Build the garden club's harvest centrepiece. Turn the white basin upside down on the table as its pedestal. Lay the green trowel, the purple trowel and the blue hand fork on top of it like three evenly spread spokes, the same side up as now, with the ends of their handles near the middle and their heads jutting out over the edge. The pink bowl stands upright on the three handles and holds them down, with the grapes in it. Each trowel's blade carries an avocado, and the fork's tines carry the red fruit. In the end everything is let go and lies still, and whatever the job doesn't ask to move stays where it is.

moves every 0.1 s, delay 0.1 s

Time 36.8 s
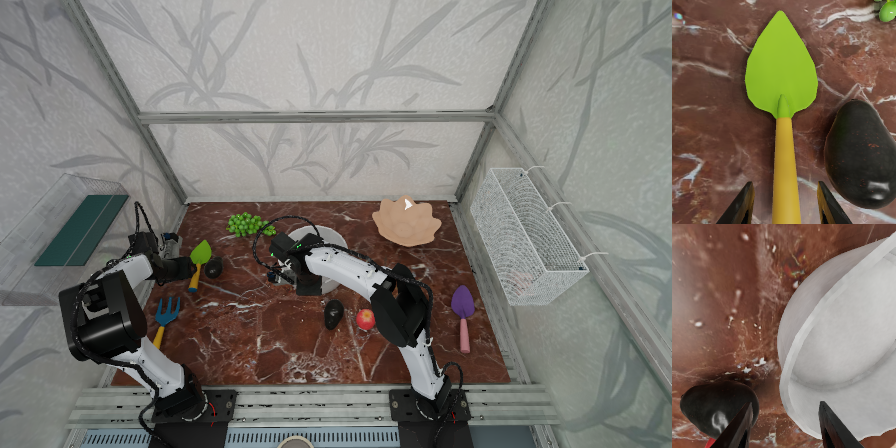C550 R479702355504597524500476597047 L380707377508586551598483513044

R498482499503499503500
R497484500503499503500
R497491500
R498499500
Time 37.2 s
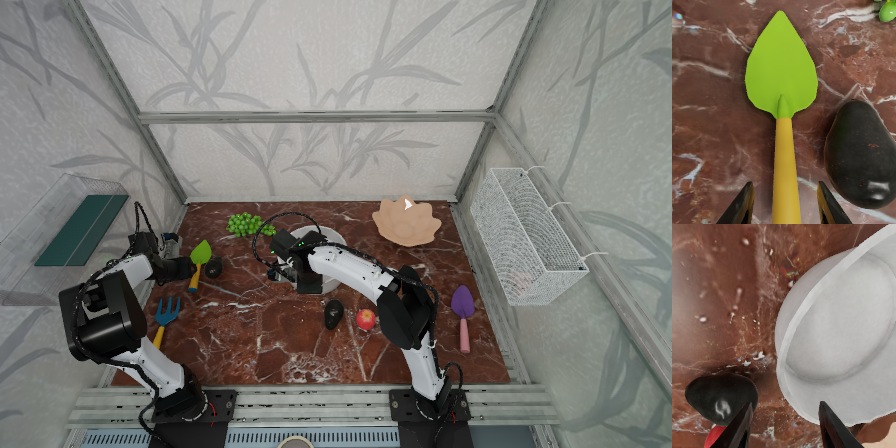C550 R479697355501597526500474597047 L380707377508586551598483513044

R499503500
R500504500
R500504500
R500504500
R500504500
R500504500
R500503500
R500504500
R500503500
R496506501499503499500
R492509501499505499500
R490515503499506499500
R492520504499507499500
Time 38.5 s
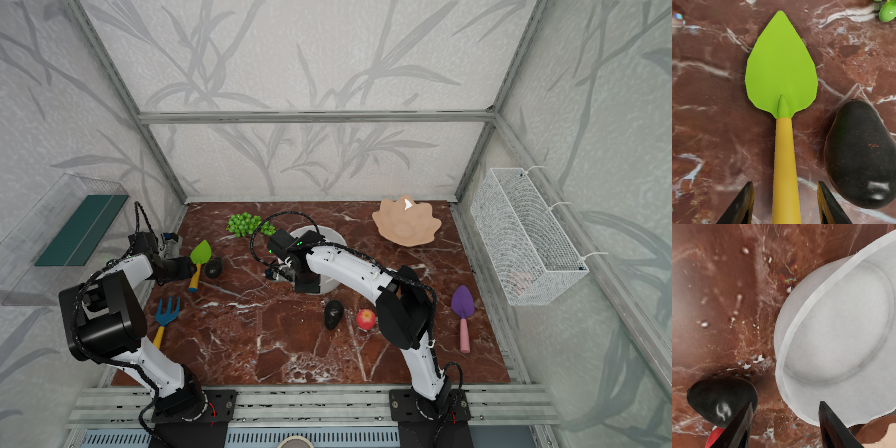C550 R477698355501597526501474597047 L380707377508586551598483513044

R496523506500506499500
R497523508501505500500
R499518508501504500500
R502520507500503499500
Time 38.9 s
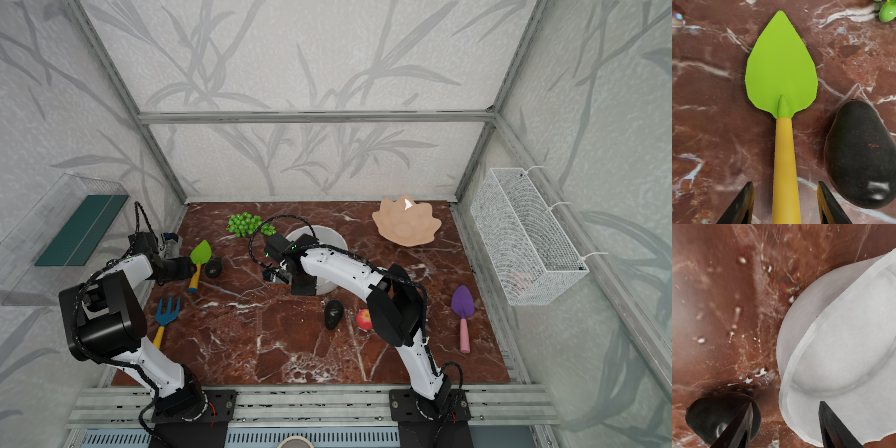C550 R475702356502597525504475597047 L380707377508586551598483513044

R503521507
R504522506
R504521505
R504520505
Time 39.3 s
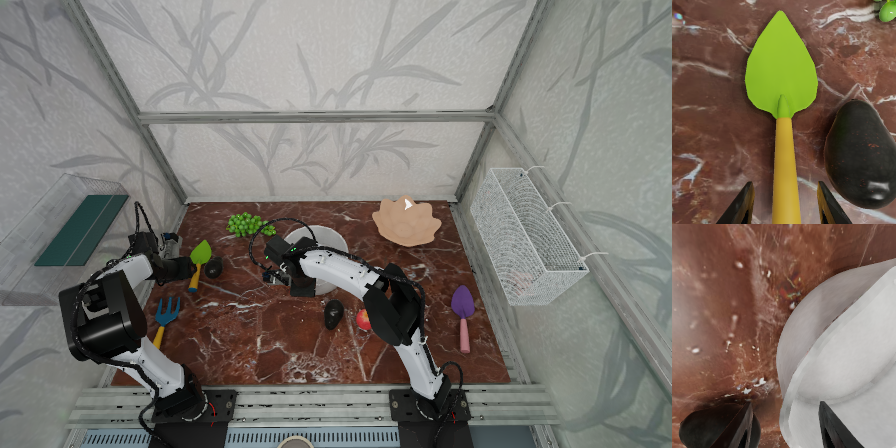C550 R474706356501597525504475597047 L380707377508586551598483513044

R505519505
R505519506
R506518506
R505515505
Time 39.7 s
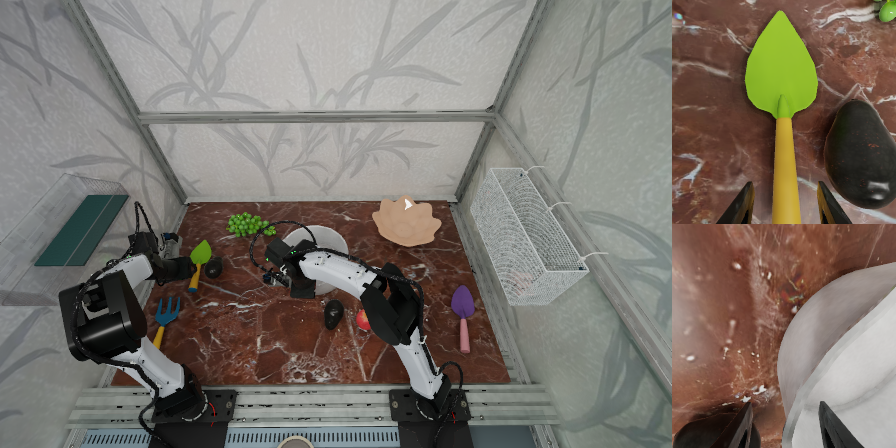C550 R474709357501597526504474597047 L380707377508586551598483513044

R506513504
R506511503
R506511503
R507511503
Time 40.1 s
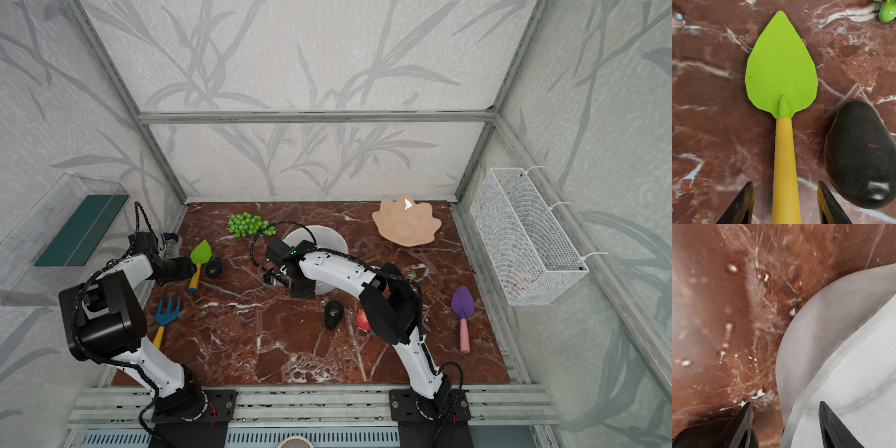C550 R474709357501597526505474596047 L380707377508586551598483513044

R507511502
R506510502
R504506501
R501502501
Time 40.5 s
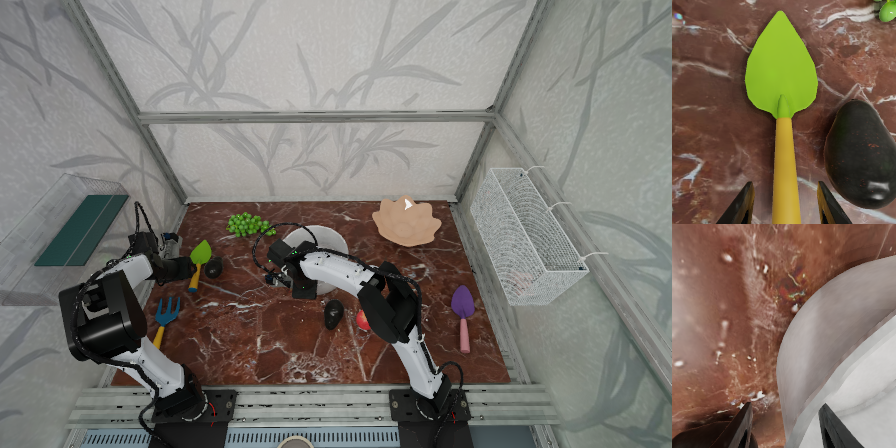C550 R475712358503597525505475597047 L380707377508586551598483513044

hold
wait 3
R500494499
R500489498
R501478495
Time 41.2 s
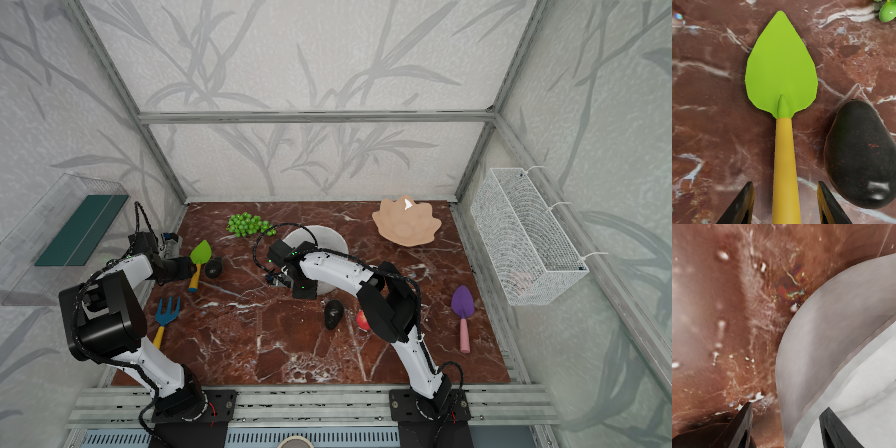C550 R475712358503597525505475597047 L380707377508586551598483513044

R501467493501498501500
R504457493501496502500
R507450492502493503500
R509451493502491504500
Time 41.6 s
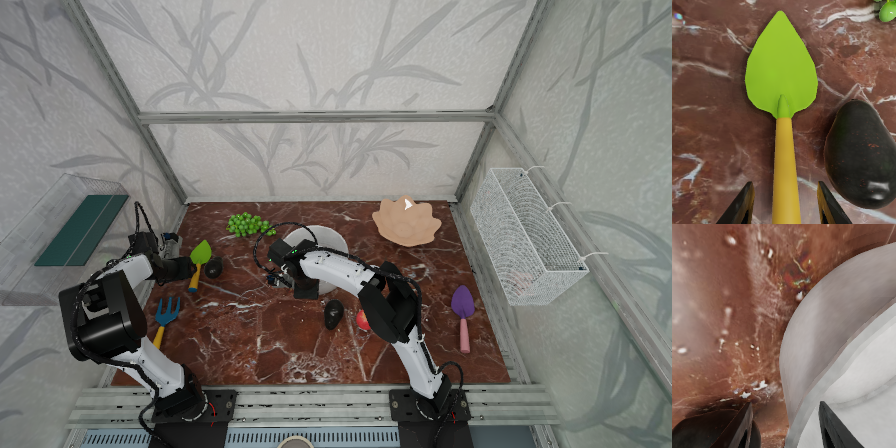C550 R478710356506597523504477597047 L380707377508586551598483513044

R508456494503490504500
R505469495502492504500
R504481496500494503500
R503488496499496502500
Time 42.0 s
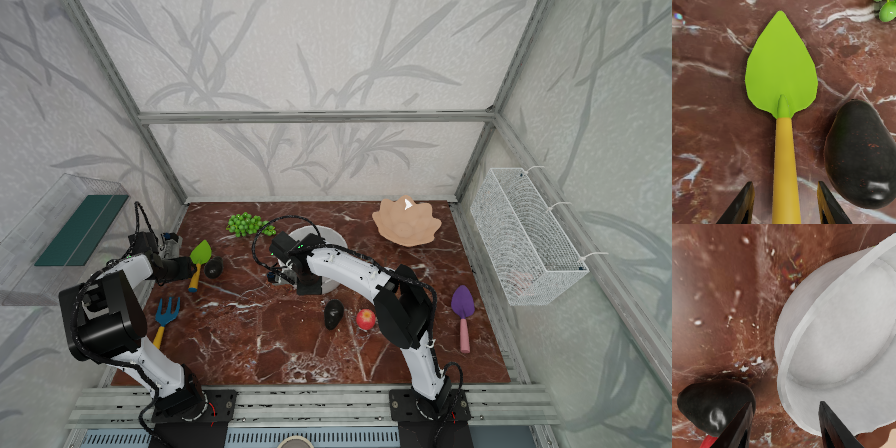C550 R479701355502597526497474597047 L380707377508586551598483513044

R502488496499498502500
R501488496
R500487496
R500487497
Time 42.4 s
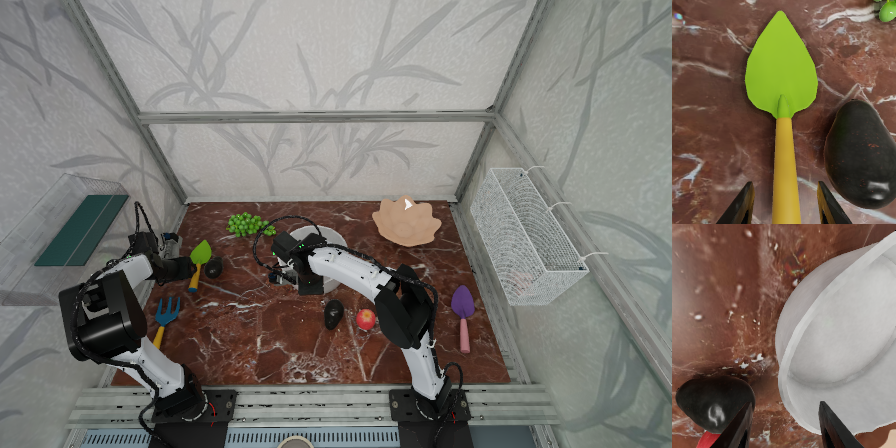C550 R480701355502597525496475597047 L380707377508586551598483513044

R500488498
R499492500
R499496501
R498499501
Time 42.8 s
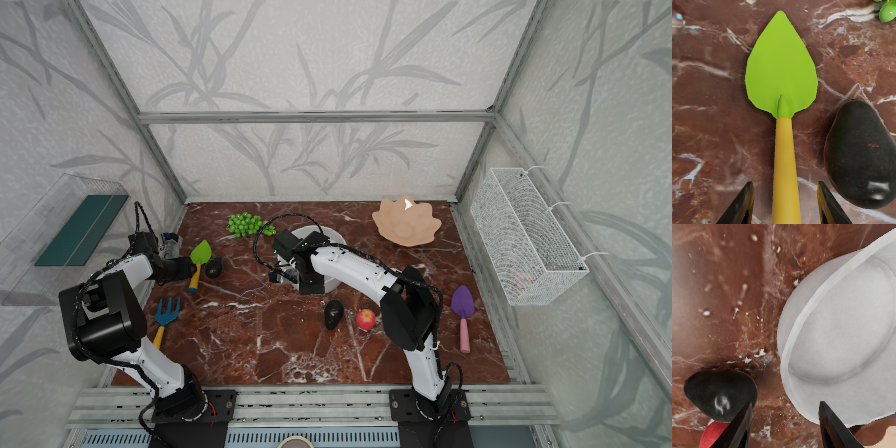C550 R480698354500597525495475597047 L380707377508586551598483513044

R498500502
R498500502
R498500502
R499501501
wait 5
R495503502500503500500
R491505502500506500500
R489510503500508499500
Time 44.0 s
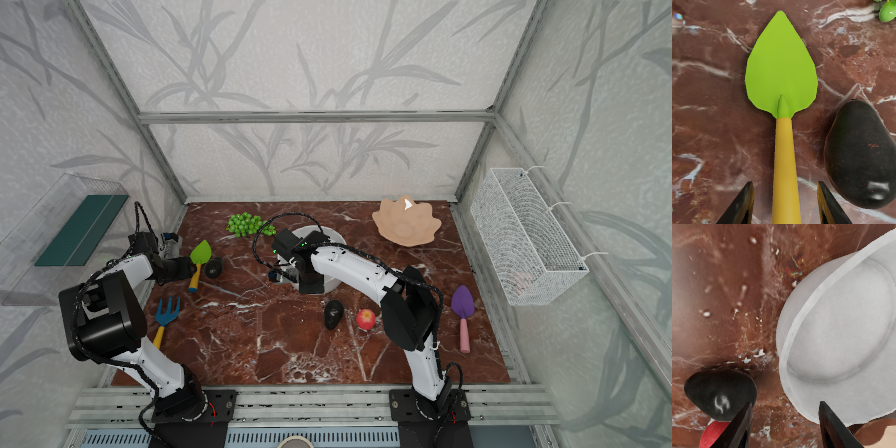C550 R480697355499597526496474597047 L380707377508586551598483513044

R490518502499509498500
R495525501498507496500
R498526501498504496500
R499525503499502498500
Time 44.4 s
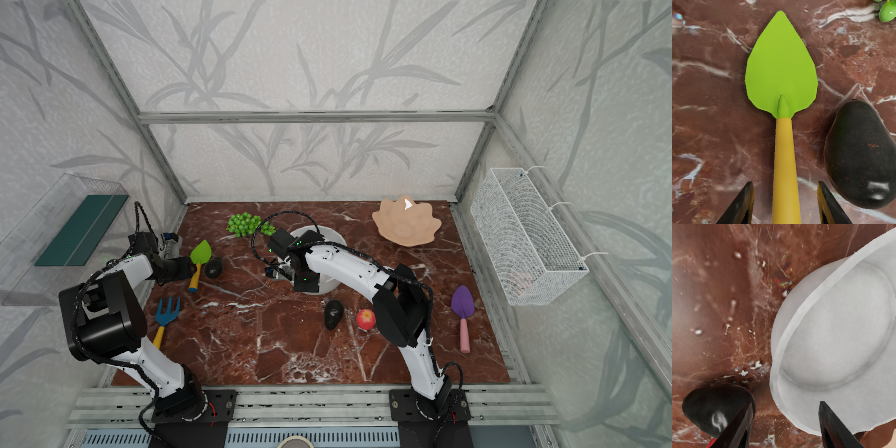C550 R477700357501597525504475597047 L380707377508586551598483513044

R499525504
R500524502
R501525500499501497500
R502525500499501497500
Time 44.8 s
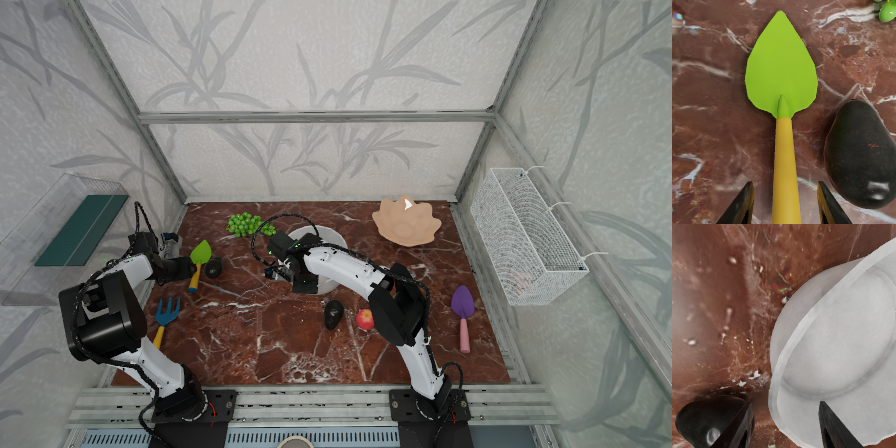C550 R476703358499597526504474596047 L380707377508586551598483513044

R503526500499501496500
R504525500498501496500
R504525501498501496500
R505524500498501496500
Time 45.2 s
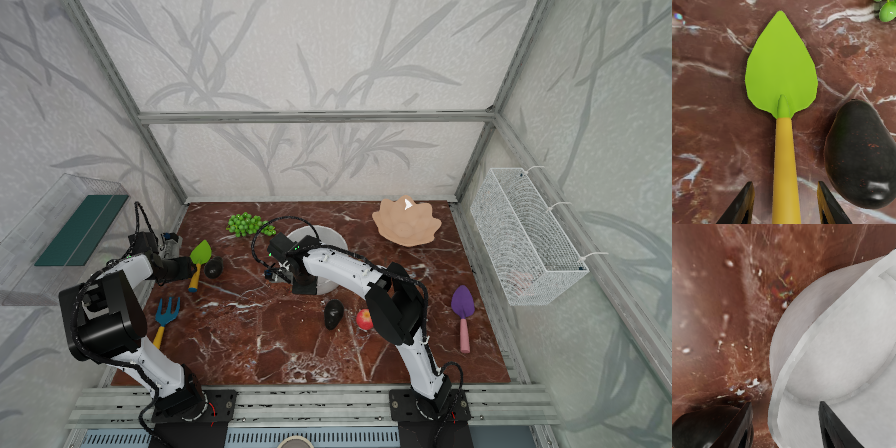C550 R475705358499596526504474596047 L380707377508586551598483513044

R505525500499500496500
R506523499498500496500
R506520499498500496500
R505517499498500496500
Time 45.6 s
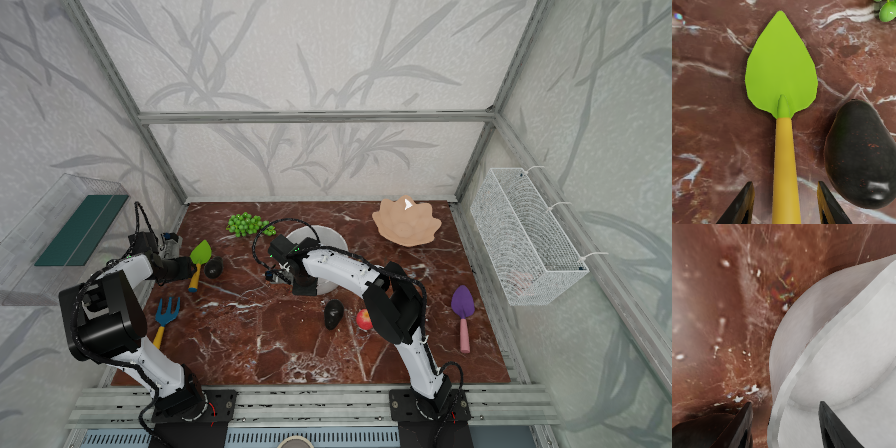C550 R475708359499596526505474596047 L380707377508586551598483513044

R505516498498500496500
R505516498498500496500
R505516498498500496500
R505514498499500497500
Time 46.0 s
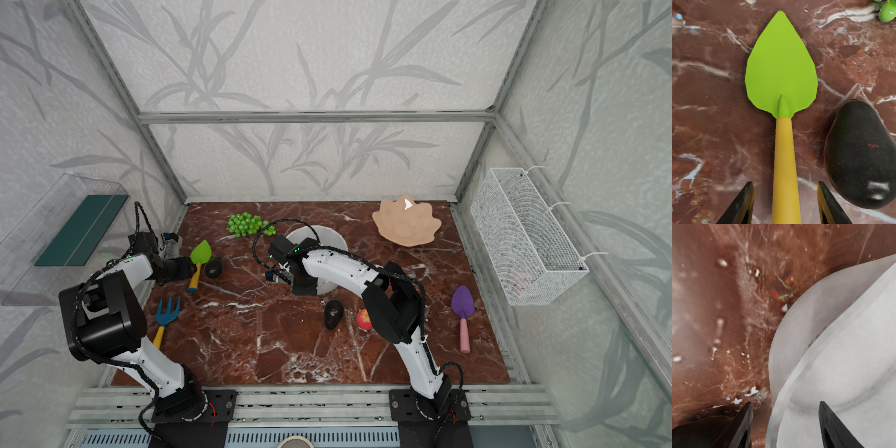C550 R475709359500597526505474596047 L380707377508586551598483513044

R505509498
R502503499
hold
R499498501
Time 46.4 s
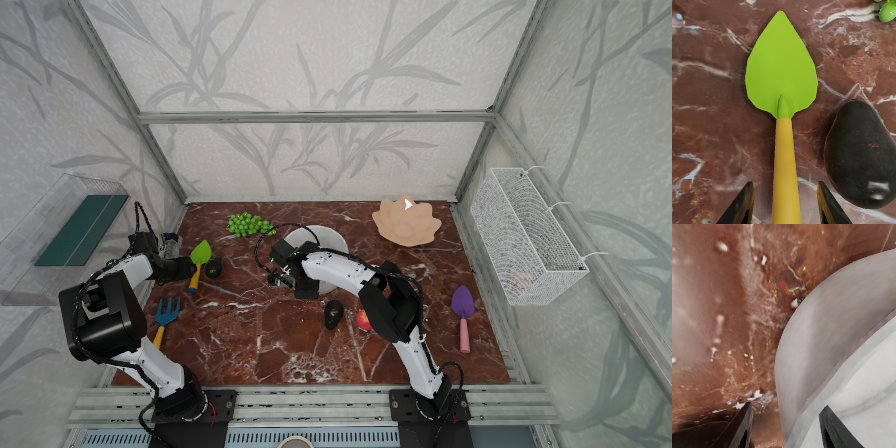C550 R476713358503597525504475597047 L380707377508586551598483513044

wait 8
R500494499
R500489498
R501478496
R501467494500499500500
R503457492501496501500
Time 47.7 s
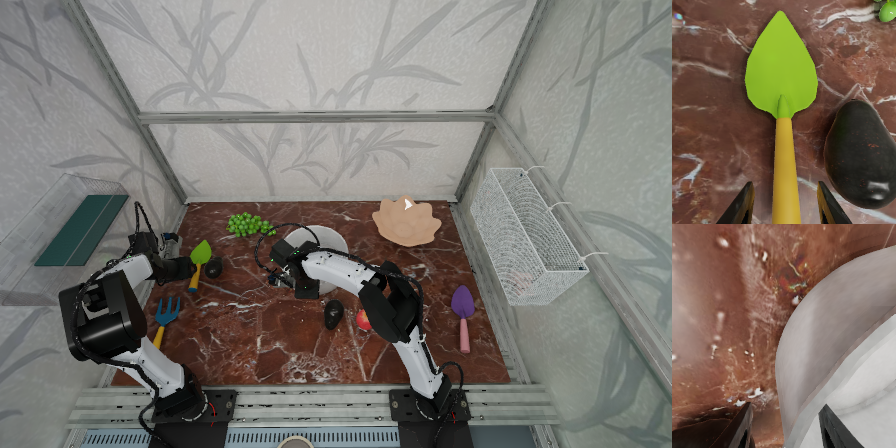C550 R477712358504597524504476597047 L380707377508586551598483513044

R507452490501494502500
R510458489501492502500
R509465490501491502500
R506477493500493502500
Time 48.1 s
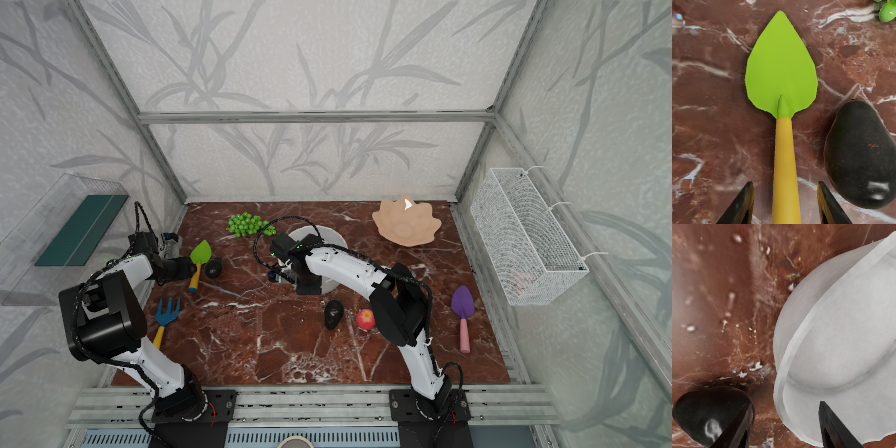C550 R479702356502597525500475597047 L380707377508586551598483513044

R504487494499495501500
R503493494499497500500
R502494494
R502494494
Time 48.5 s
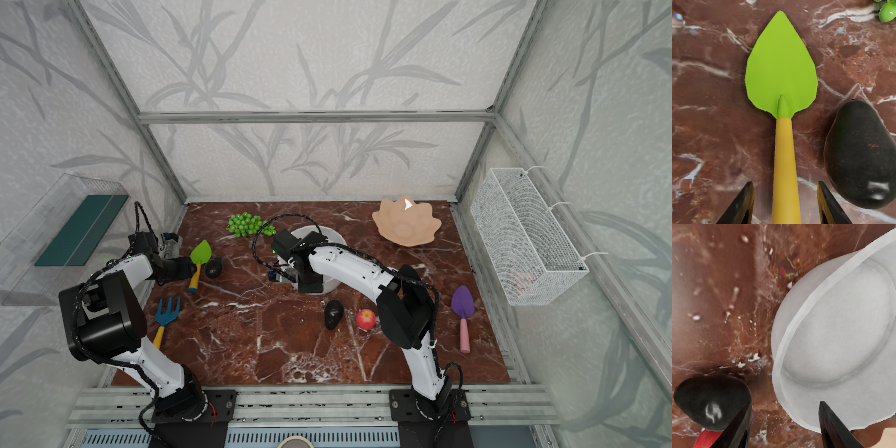C550 R480699356501596527495474596047 L380707377508586551598483513044

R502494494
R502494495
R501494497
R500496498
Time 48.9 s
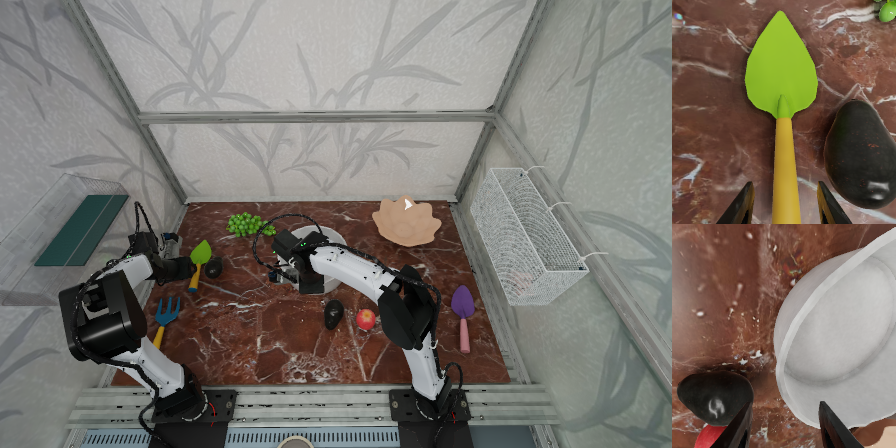C550 R480698355501597526495474596047 L380707377508586551598483513044

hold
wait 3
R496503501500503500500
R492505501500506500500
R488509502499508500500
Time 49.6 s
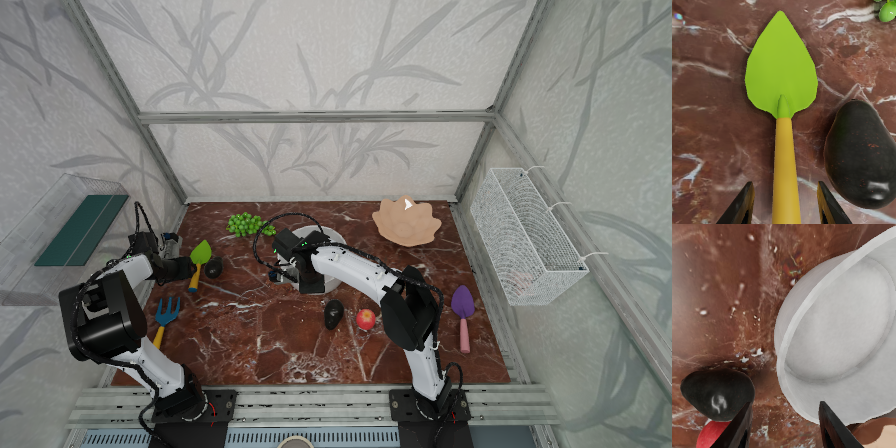C550 R481697355500597526495474597047 L380707377508586551598483513044

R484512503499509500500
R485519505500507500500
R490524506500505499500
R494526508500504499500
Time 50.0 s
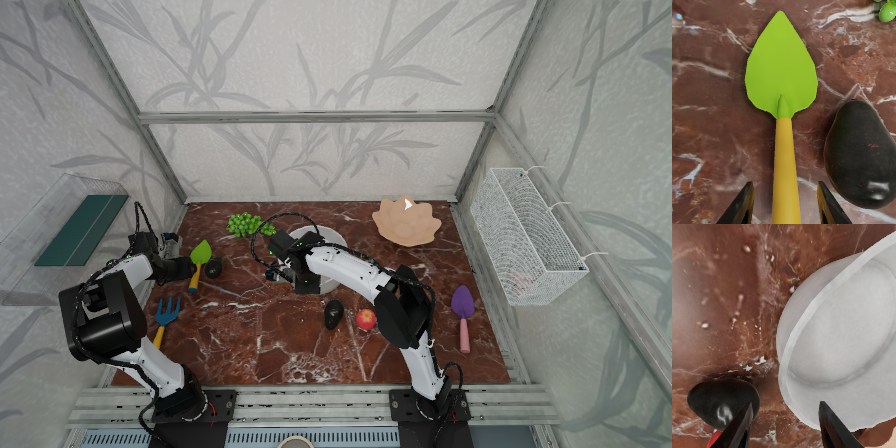C550 R478699355501597525501475597047 L380707377508586551598483513044

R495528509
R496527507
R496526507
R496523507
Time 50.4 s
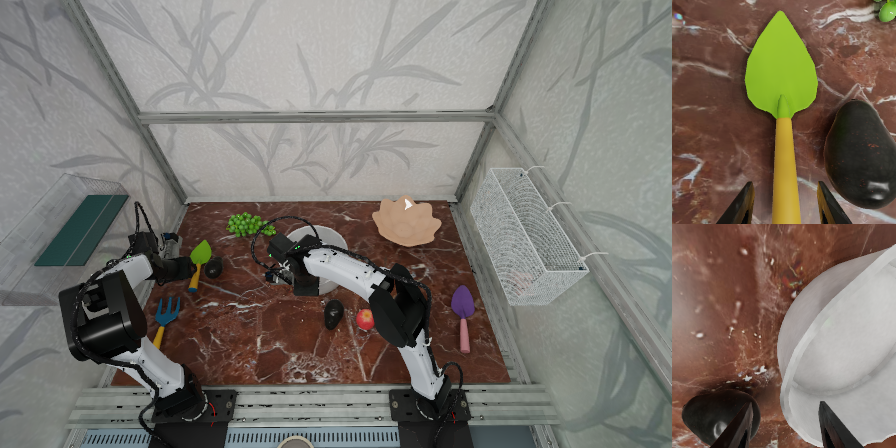C550 R477703355501597525502475597047 L380707377508586551598483513044

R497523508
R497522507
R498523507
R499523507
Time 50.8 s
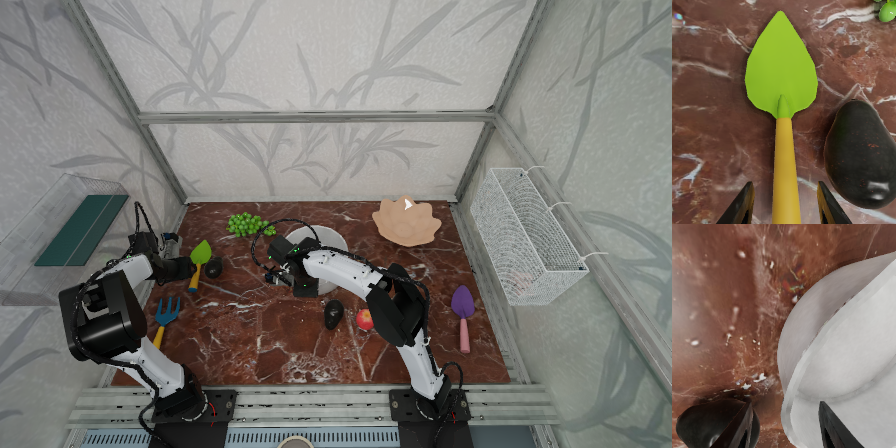C550 R476706356501597525502475597047 L380707377508586551598483513044

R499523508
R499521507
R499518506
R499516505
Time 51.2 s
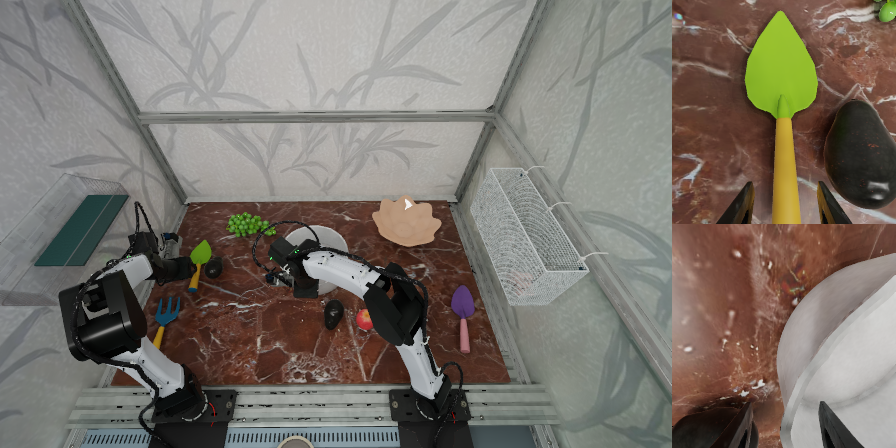C550 R476708357501597525503475597047 L380707377508586551598483513044

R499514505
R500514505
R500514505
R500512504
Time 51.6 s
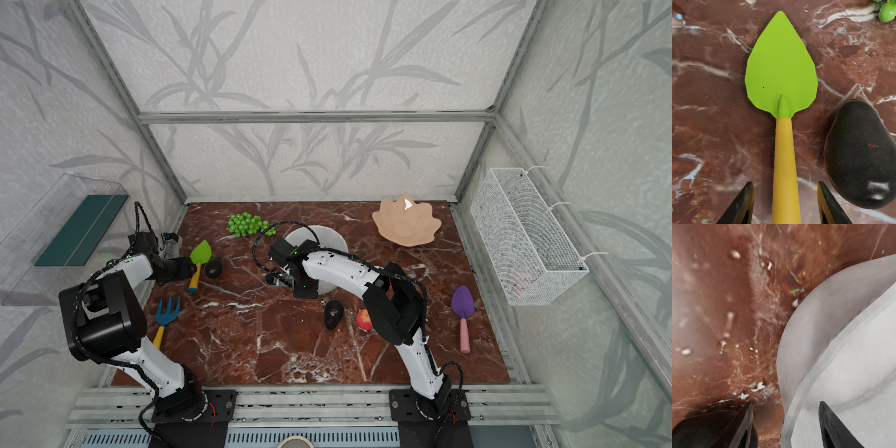C550 R476710357501597525503475597047 L380707377508586551598483513044

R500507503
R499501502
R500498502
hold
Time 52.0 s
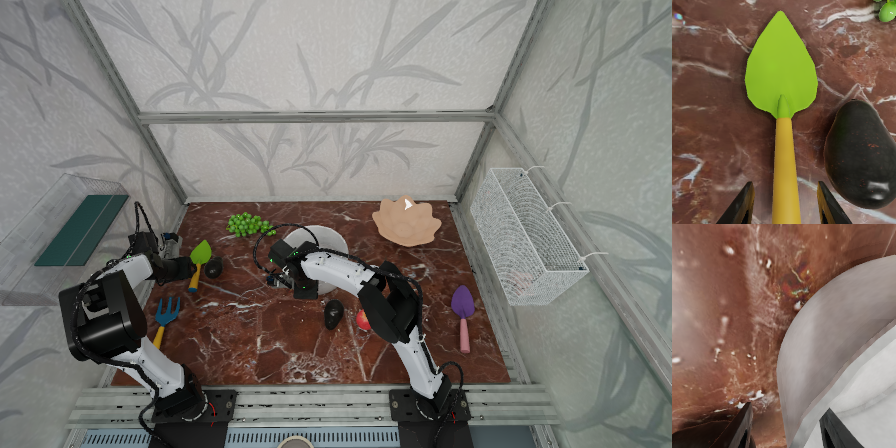C550 R476712358503597524503475597047 L380707377508586551598483513044

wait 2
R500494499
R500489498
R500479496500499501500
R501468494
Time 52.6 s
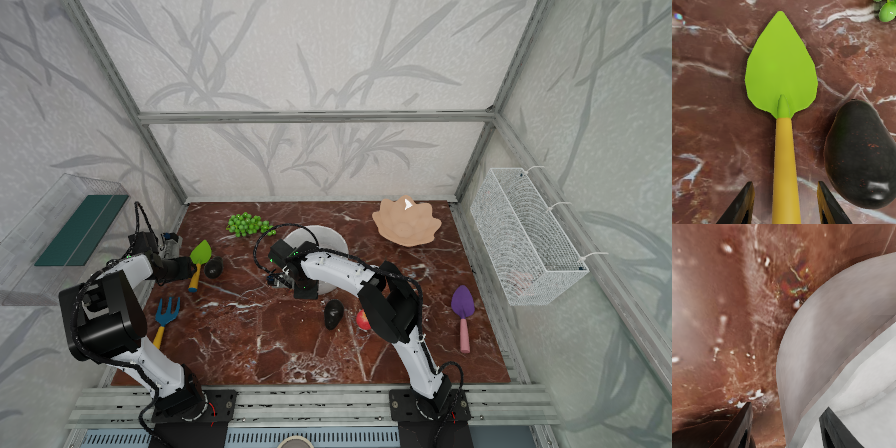C550 R476712357503597524503476597047 L380707377508586551598483513044

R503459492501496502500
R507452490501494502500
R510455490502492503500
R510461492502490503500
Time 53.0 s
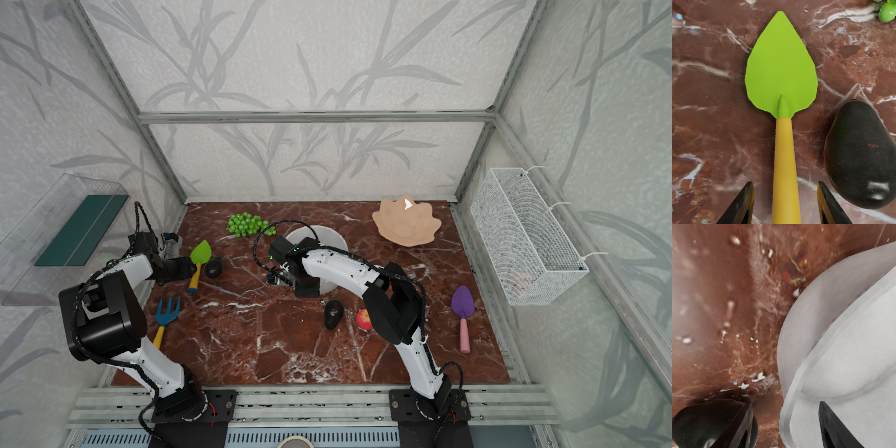C550 R478706356504597524502476597047 L380707377508586551598483513044

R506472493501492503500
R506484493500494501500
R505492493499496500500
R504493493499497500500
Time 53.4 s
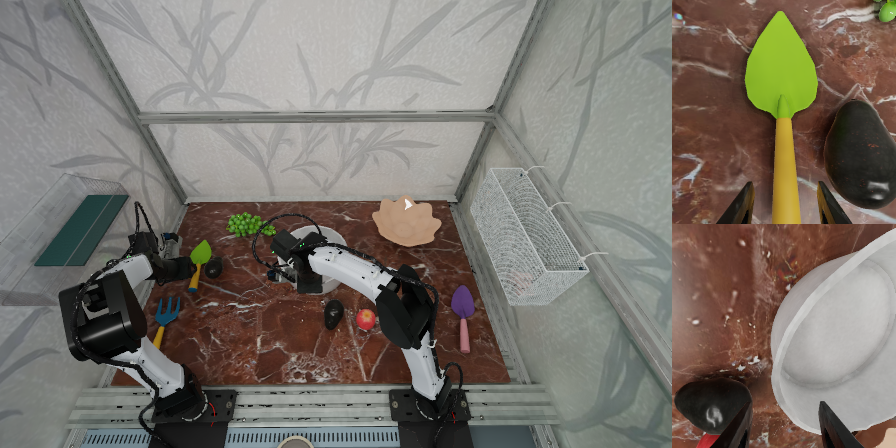C550 R479700356501596527497473596047 L380707377508586551598483513044

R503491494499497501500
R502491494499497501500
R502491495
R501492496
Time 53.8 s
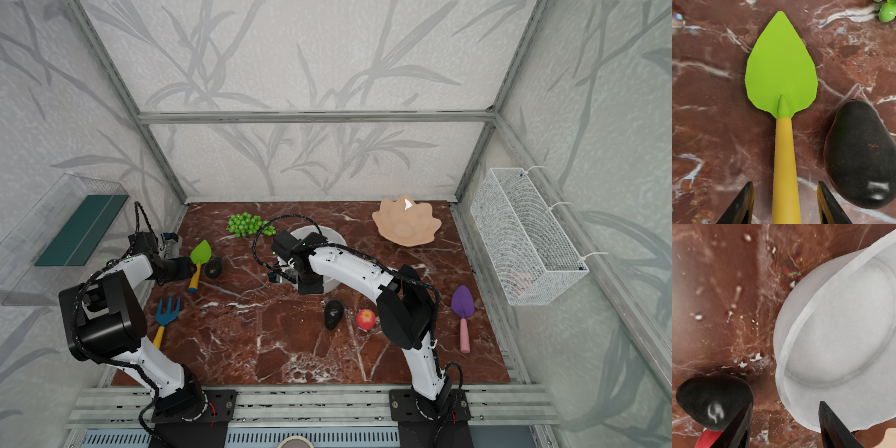C550 R480699355501597526495474596047 L380707377508586551598483513044

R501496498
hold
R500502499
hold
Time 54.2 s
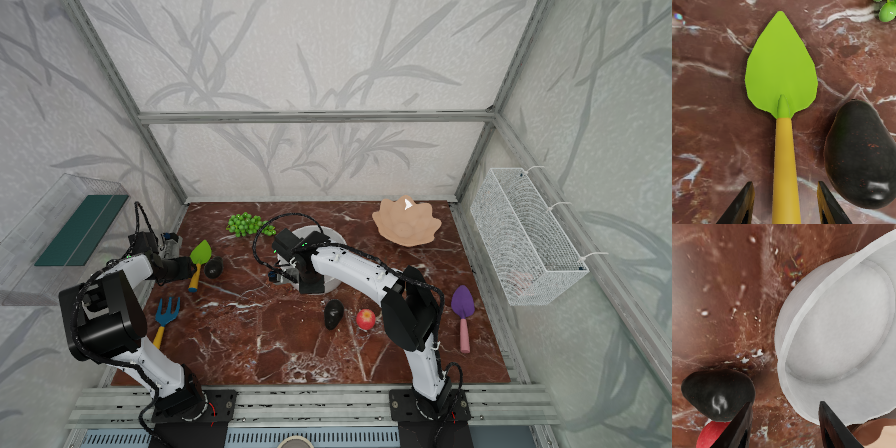C550 R480697354500597526494474596047 L380707377508586551598483513044

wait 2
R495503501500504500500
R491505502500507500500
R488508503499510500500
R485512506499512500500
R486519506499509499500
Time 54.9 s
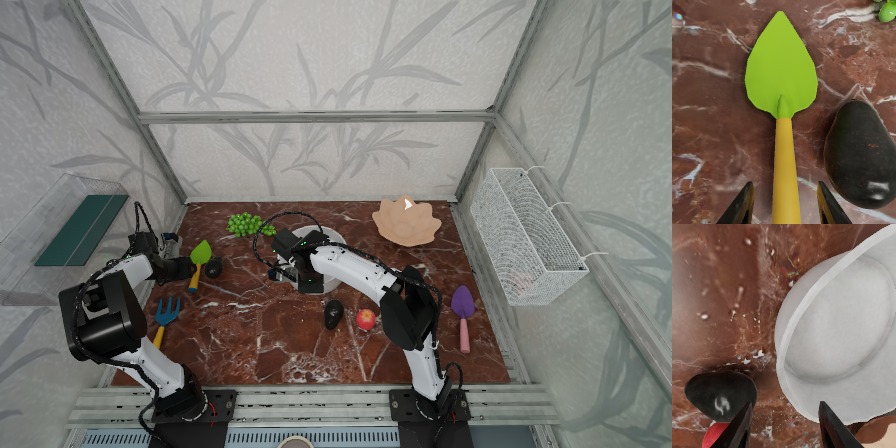C550 R479697355500597525500475597047 L380707377508586551598483513044

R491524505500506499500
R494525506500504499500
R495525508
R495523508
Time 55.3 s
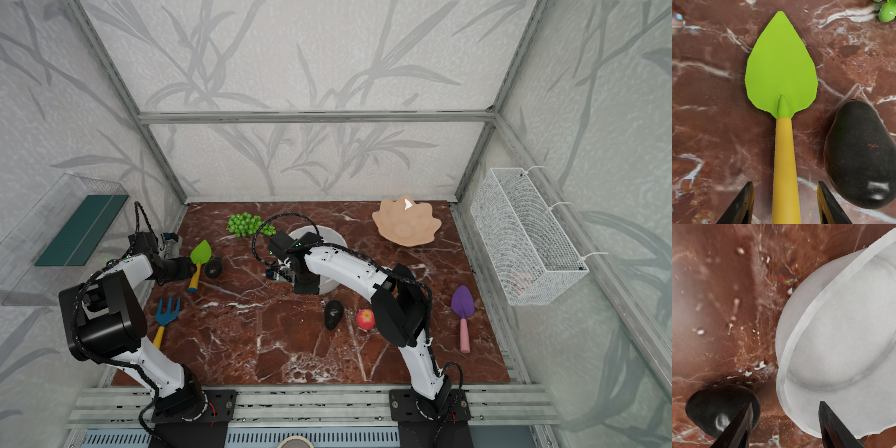C550 R477701356501597524505476597047 L380707377508586551598483513044

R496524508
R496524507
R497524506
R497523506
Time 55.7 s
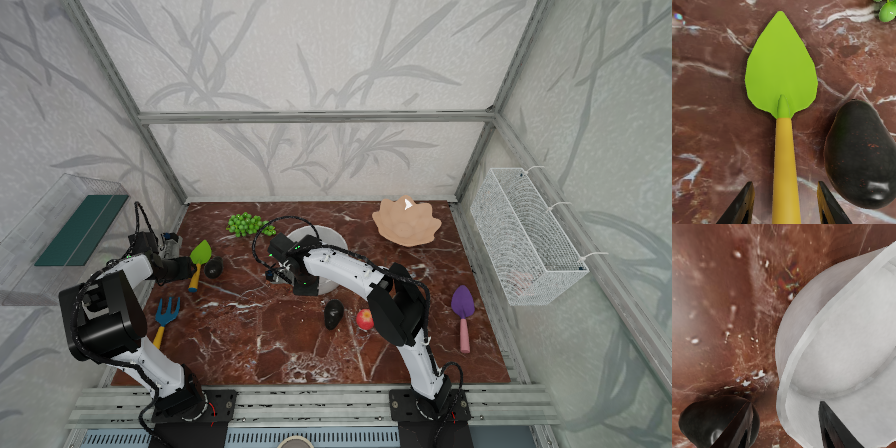C550 R476704356501597525505475597047 L380707377508586551598483513044

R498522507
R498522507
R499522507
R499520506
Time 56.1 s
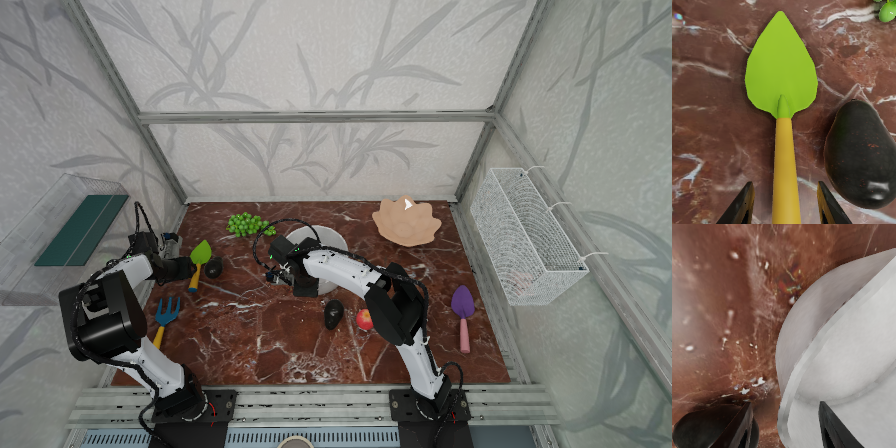C550 R476707357501597525505475597047 L380707377508586551598483513044

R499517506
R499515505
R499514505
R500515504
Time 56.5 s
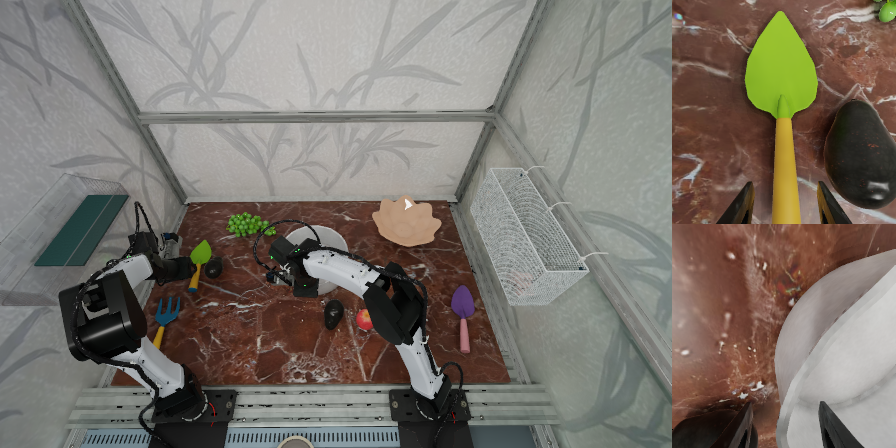C550 R476708357501597525505475597047 L380707377508586551598483513044

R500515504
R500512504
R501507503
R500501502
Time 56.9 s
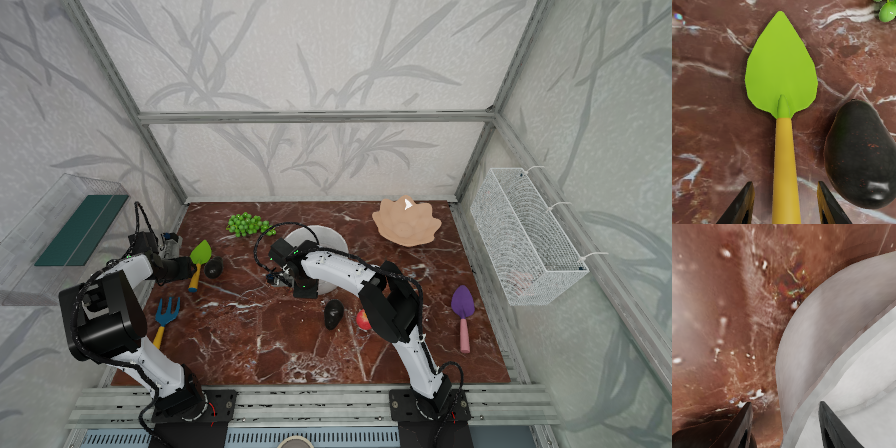C550 R476712358502597524505476597047 L380707377508586551598483513044

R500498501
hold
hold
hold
